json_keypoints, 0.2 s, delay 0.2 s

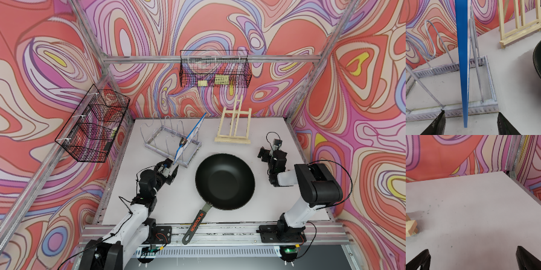R 415 -339 84, 92 -22 -31, -24 -97 -2, 87. L 292 211 140, 87 -42 -25, -48 -84 -26, 51. Camera -122 58 884, 63 0 -78, -1 -100 0
{"right": {"points": [304.3, -313.0, 121.5, 427.8, -287.3, 84.6, 402.4, -391.4, 82.8]}, "left": {"points": [187.5, 261.3, 169.8, 275.2, 180.9, 130.9, 309.2, 240.4, 149.3]}}

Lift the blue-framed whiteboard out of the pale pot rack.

{"left": {"points": [227.9, 242.3, 175.6, 319.2, 164.0, 141.4, 350.7, 223.3, 161.9]}}
